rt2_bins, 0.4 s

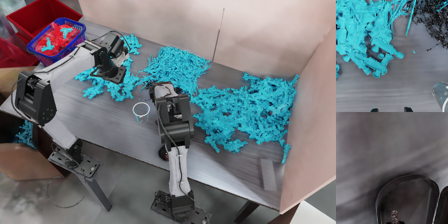R 268 -83 29, -8 -33 -94, -22 -92 33, 7. L 336 202 170, 36 1 -93, 1 -100 0, 25. Camera -234 -290 1001, 51 24 -83, 42 -91 0

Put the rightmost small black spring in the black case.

0 128 128 128 128 128 129 201 128 128 128 128 128 128 188
